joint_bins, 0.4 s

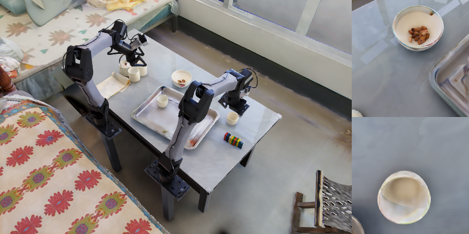R joints -2 117 102 -62 2 -2, 446 -255 109, 21 -3 -98, -2 -100 3, 86. L joints 22 78 67 -47 39 47, 338 258 212, 60 -43 -67, -58 -82 0, 86. Camera -387 -638 1106, 47 43 -77, 68 -74 0

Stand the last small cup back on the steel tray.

127 132 133 126 127 128 242 130 130 130 126 131 131 240
